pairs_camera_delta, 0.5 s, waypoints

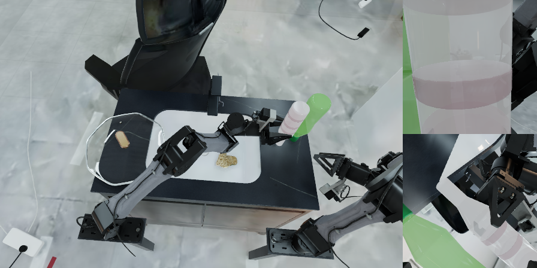R 399 78 812, -76 -39 52, -56 -2 -83, 91. L 301 -17 844, 96 2 -28, -16 88 -45, 52. Camera 864, 2 -49 -87

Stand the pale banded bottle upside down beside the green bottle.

R: position x=+0 y=+0 z=+0 grip=+1 | L: position x=+0 y=+16 z=+25 rotation rx=+0.2 ry=-0.9 rz=+1.2 grip=-40
